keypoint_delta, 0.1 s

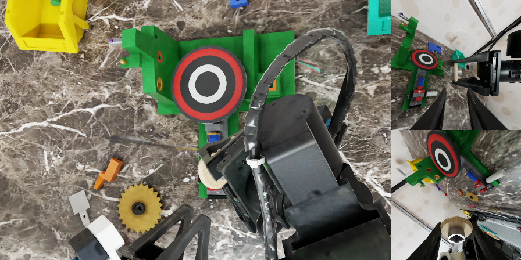R -137 506 -5, -74 65 19, 33 59 -73, 51. L -169 495 -68, 44 22 87, 74 -64 -21, 38. Camera 692, -31 95 8, 95 32 0

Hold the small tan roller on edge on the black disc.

R500500500513524470487476530 L502497501500496501493502502
